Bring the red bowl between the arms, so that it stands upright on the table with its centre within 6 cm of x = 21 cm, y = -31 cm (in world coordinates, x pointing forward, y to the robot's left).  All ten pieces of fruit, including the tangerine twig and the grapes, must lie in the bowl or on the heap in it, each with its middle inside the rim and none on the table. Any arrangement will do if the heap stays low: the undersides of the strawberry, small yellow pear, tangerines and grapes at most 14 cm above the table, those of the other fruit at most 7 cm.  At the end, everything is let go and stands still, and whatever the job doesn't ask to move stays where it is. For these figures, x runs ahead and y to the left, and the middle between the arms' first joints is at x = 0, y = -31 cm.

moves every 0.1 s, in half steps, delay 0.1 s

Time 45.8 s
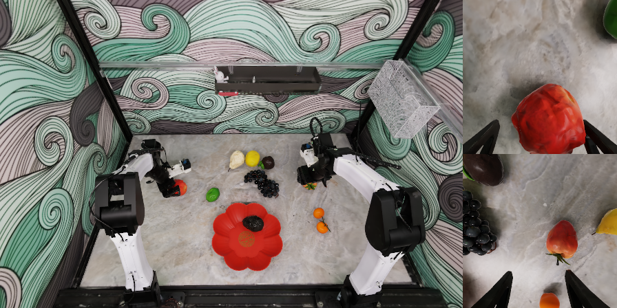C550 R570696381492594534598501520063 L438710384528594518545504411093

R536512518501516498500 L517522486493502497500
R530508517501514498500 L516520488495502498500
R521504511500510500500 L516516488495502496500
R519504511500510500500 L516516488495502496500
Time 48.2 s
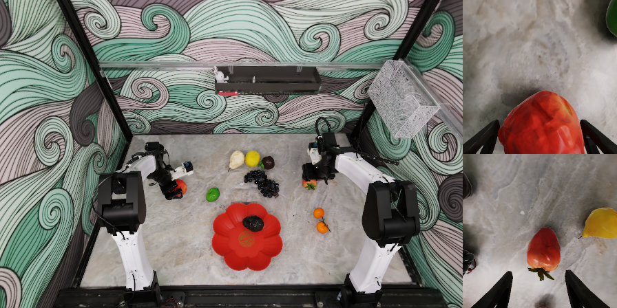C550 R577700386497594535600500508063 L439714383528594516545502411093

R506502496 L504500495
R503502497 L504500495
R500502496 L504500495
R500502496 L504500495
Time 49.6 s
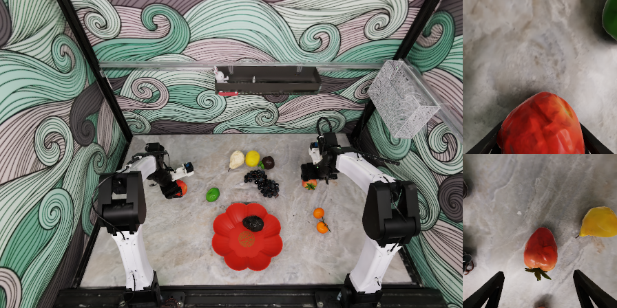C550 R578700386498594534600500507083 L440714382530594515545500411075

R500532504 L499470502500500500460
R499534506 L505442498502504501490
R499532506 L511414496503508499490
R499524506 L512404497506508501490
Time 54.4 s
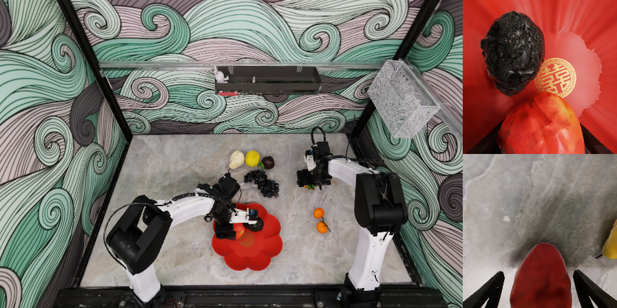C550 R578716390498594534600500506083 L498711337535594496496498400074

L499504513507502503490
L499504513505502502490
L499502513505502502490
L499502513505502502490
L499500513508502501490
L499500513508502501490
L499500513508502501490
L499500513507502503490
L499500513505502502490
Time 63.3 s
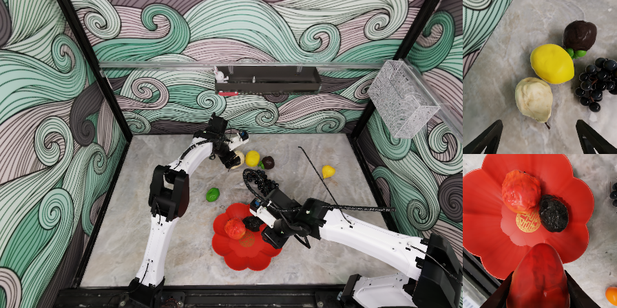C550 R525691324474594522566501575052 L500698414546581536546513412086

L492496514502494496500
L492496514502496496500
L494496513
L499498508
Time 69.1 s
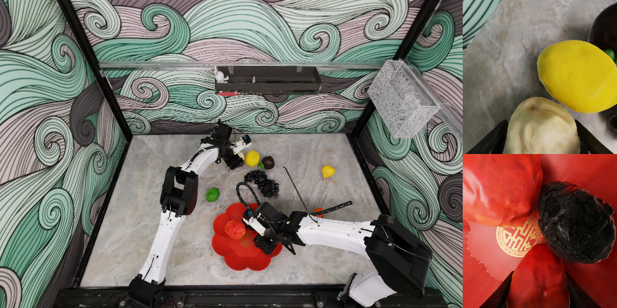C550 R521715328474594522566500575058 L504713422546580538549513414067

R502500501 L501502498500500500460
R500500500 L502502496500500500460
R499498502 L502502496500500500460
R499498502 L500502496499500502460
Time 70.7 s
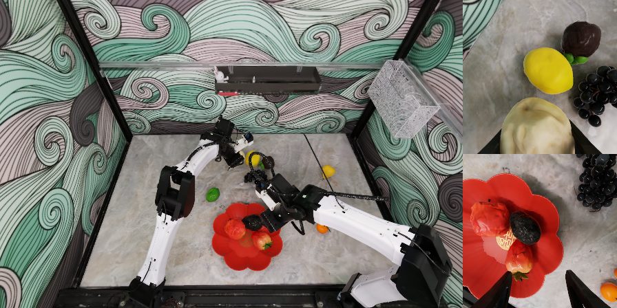C550 R529690338480594528583501556064 L505700413544582535548511413059

R560482537501526498500 L492448424498498504490
R570482550502530501500 L489456410496498505490
R552482540504524502500 L498446436
R550490540504522502500 L501436437507498499490
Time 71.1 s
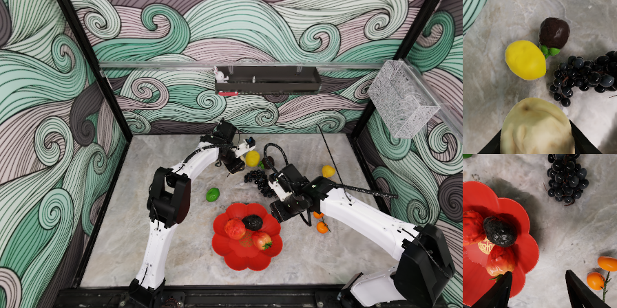C550 R539689345485594529590500543064 L505697401542585531547509412059

R551498542503522499500 L499438432507498499490
R560502552503526499500 L493444416
R548502545503522499500 L496448435
R545500548504520500500 L498448436507498499490
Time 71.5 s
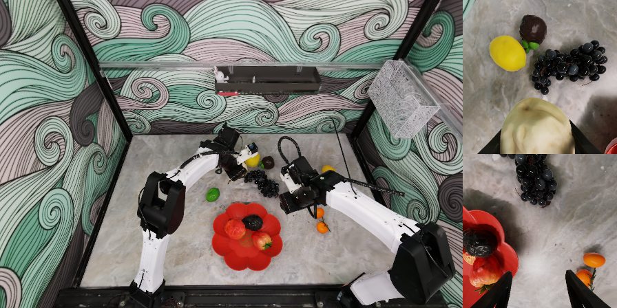C550 R548690351490595530595500531064 L505693389541586531547509412059

R547500553506522501500 L497452433506496501490
R557500564506526501500 L493456416
R546500551504520500500 L495458432
R546500551504520500500 L495456432504498500490
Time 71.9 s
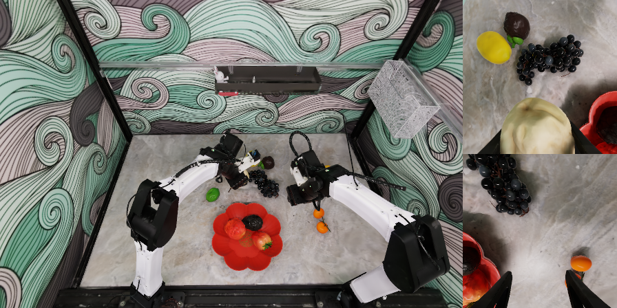C550 R556692358493595531598501519064 L506690378540587530546510412059

R548500554504522500500 L492458429
R560502563506528501500 L488462414501496503490
R548502550504522500500 L490464428
R546502549505522498500 L490466428
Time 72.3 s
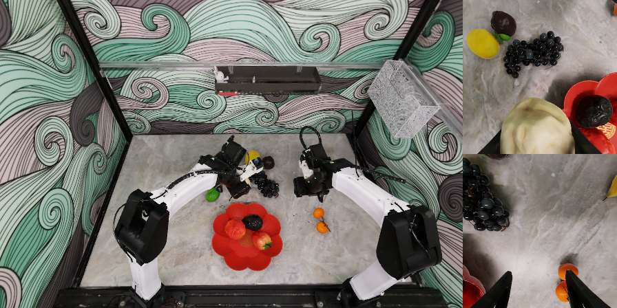C550 R564694366497595531600501508064 L507686367539587531546510412059

R551500553505524498500 L484474421498494504490
R562502562505530498500 L480480406496494505490
R554502550505526498500 L484478423
R553502549504528500500 L482482422498496504490
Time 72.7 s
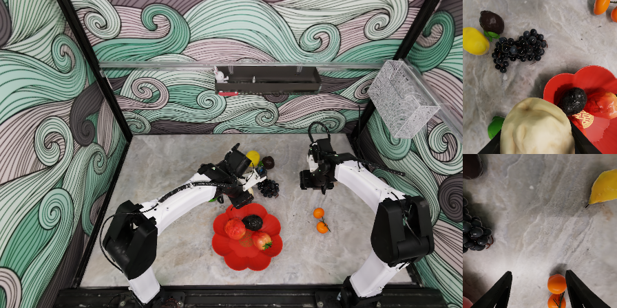C550 R572695373500595532600500498064 L508683355539587530545510412059

R554502550504528500500 L479488419498494505490
R565504561504532500500 L476494406497494507490
R554504546503528497500 L477494422496496505490
R552506545503528497500 L476498426498494504490
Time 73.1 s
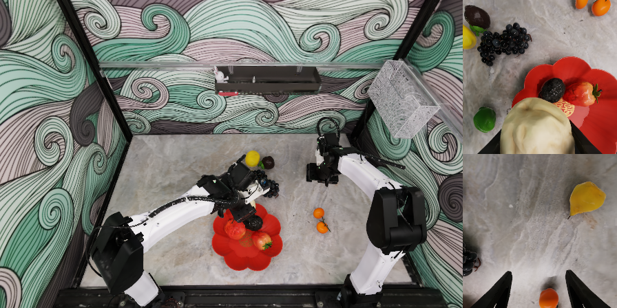C550 R580697381504595532599501485064 L509682343538588529544510411059

R554504546503528499500 L476506424498494505490
R563506556503532499500 L475512413498492505490
R558506541501528498500 L481506428498494504490
R552508531499526497500 L477510442498492504490
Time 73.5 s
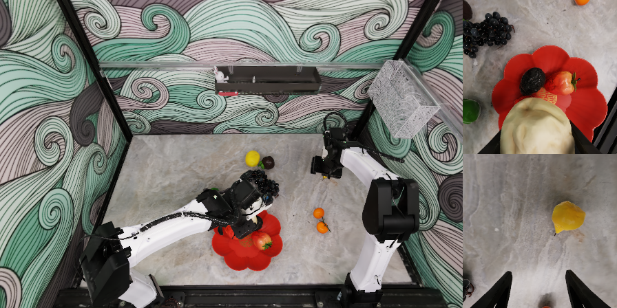C550 R588698390508594533597501474064 L509684330537589526544509410059

R542506523497524497500 L476514455498492504490
R539506526499522497500 L475518456500492504490
R539506521498522499500 L481514459
R536508513496520498500 L483506469
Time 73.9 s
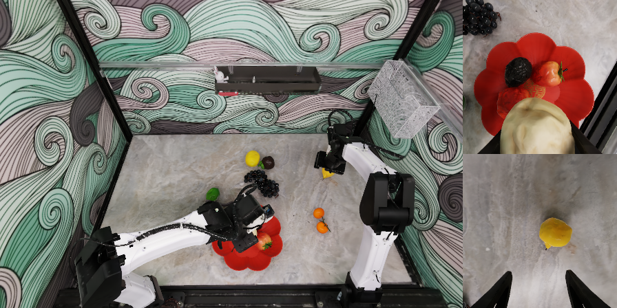C550 R594699395511594533594501465064 L508687322534591525545508411059

R531506509496518498500 L485502478503494499490
R523504503497514497500 L485496489503494497490
R519504502497512497500 L487498490503496497490
R520504504497512497500 L485500489
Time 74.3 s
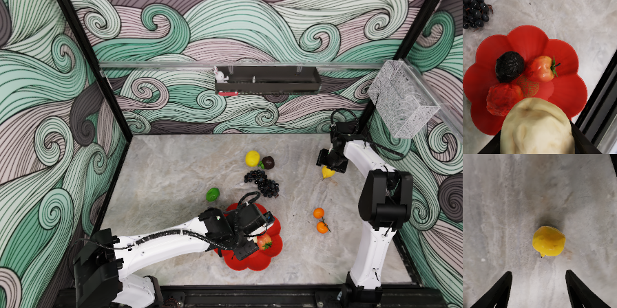C550 R597700397512594532592501461064 L508689318533591525545507411059

R523504508496512498500 L487502485
R524506506496514498500 L487502485
R523506502496514498500 L486500487
R517504496496512498500 L486496492
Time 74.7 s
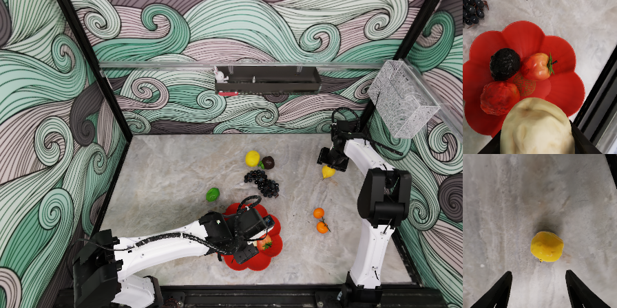C550 R599700399513594531591501458064 L508690316533591524545507411059

R512502497497508497500 L486492498
R511502496499508497500 L487492501
R511502496499508497500 L487492501
R511502496499508497500 L487492501
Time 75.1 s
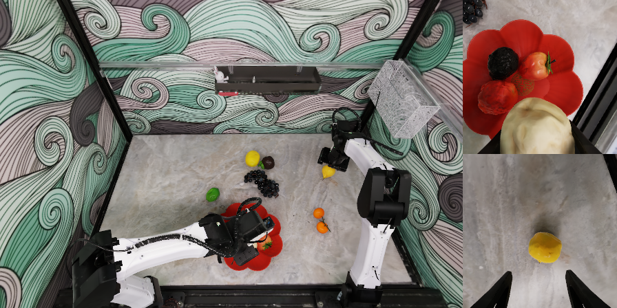C550 R599700399514594531590501457064 L508691315533591525546507411059

R511502496499506497500 L487494501
R511502496499506497500 L487494501
R511502496499506497500 L485494500
R511502496499506497500 L485494500
R511502496499506497500 L485494500
R510502498499506497500 L485492500
R508502497 L485494500
R503502497 L485492500
R501504498 L485494500
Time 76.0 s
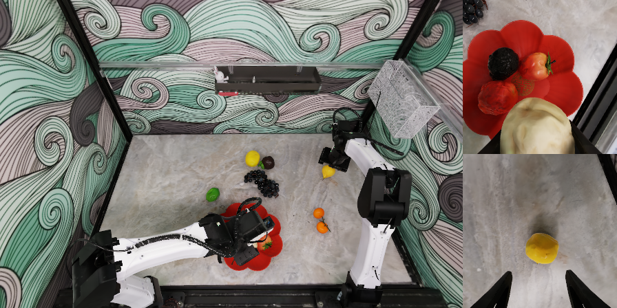C550 R601700399515594531589500455064 L508691315533591525546507411059

L485494500
L485494500
L485494500
L485494500
L488492501
L493496501
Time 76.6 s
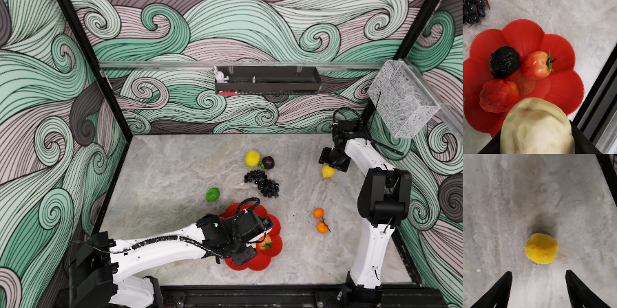C550 R601700399515594531589500454064 L507690315534590526546508412059

L496500500
L496502498
L496502498
L496502498
L496502498
L496502498
L496502498
L496502498
R502508501498500499516 L500514500
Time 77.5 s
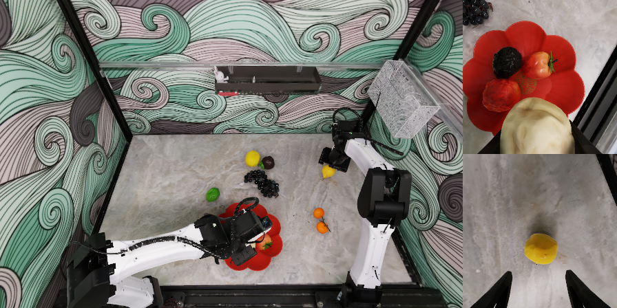C550 R601700399516594530589500454064 L506689315534590527547508412059

R503516503498500499516 L501524503
R505536509500500500508 L508550508
R509546515 L516566514
R508544517 L521564518
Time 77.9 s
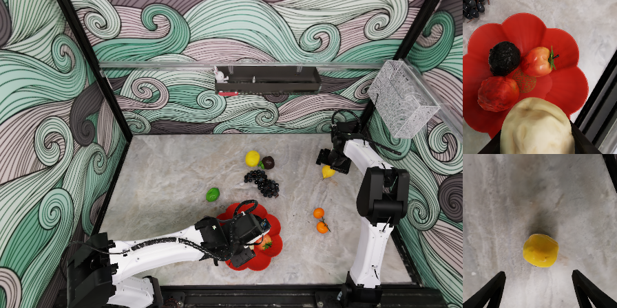C550 R601704399516595529589499454080 L505694315533591526547509412059

R512538518 L523560517
R512530518 L527546518
R512522518 L524542519
R508520517 L521538518
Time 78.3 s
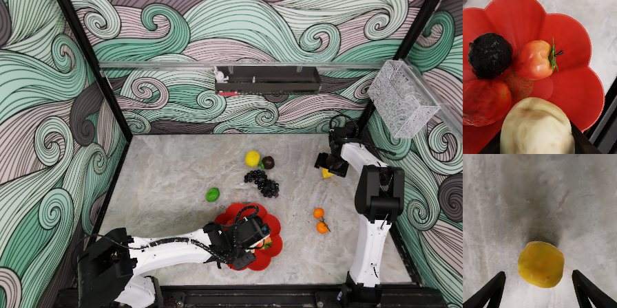C550 R602711401516595528589499454080 L507703316532591526546509412059

R507518514 L516534518
R506516511 L512528516
R505510509 L510522513
R506510507 L507524510
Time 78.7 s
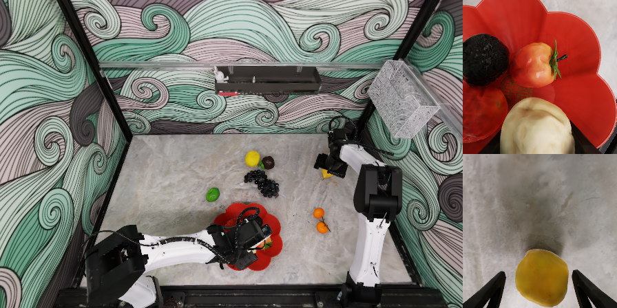C550 R602714402516594529588499453080 L509707317534590527547508412059

R506510507 L507526510
R506512507 L506528511
R506514507 L506528511
R507510505 L506522511
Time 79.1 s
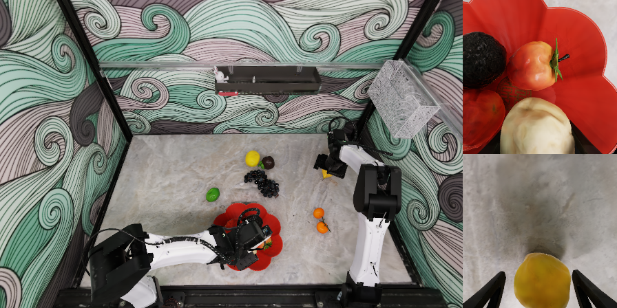C550 R603715403516594529588500453080 L509709317534590527547509412059

R505506504 L505516509
R505502504 L503512508
R505502504 L503512508
R503502503 L503512508
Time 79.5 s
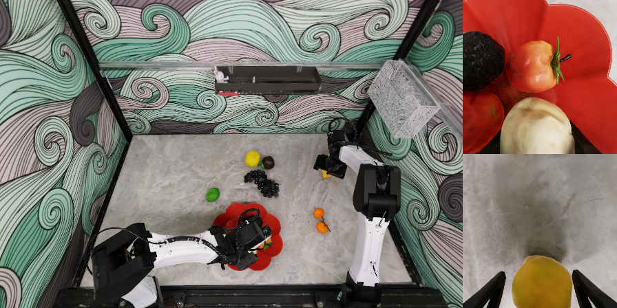C550 R603716403516594529588500453080 L509710318534590527547509412059

R503502503 L503512508
R503502503 L501512507
R503502503 L501512507
R503502503 L502510505
R503502503 L501508503
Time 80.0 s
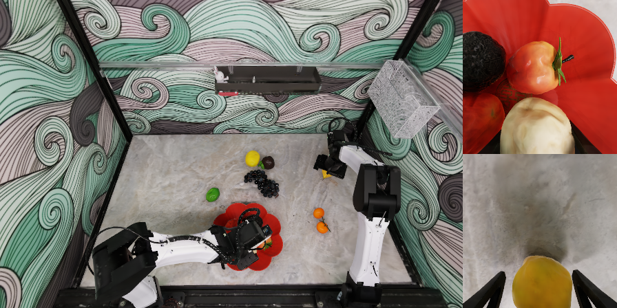C550 R603716403516594529588500453080 L510711318534590527547509412059

R503502503 L501508503
R504502502 L501508503
L501508503
L501508503
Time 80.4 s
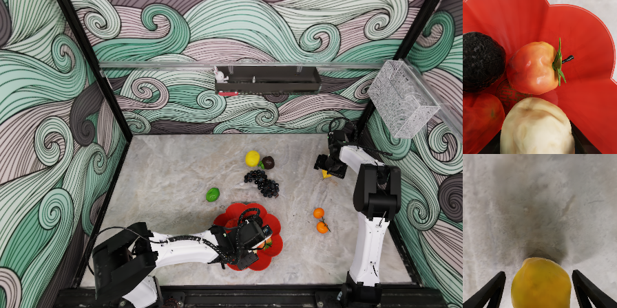C550 R603716403516594530588500453080 L510711318534590527547509412059

L501508503
L501508503
L501508503
hold
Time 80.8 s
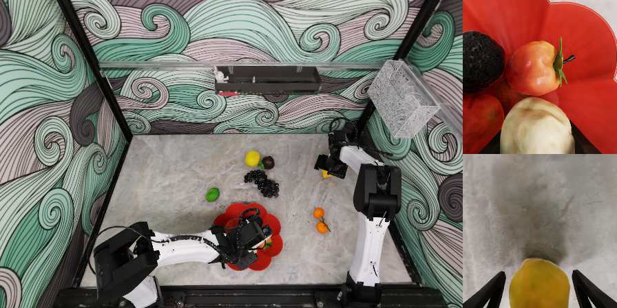C550 R604716403516594530589499454080 L510711318534590527547509412059

hold
hold
hold
R499500502500500500460 L500500500499500502514
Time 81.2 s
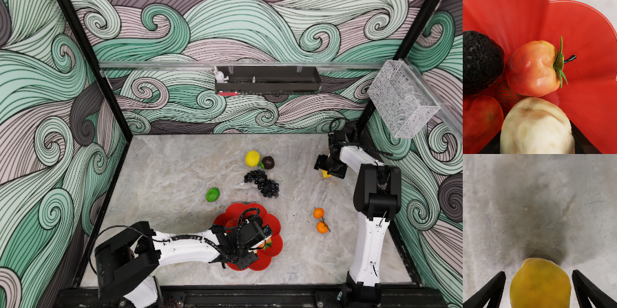C550 R603716403516594530589500454080 L510712319534590527546509412059

R500500500500500500460 L500500500499500502513
R500498500500500500460 L500498500499500502511
R500500500500500500460
R500500500500500500460
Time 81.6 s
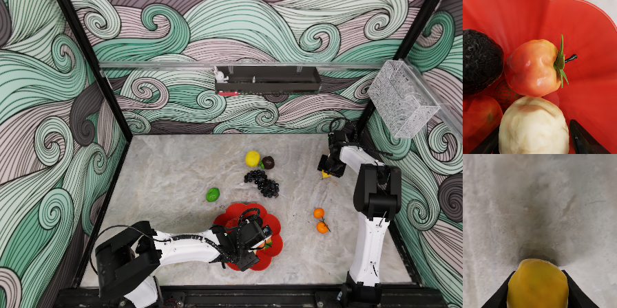C550 R603716403516594530589500454050 L510712319534590526546509412071

R500500500500500500460
L500490500
L500484500
R500486500 L500464500
R500472500 L502444501
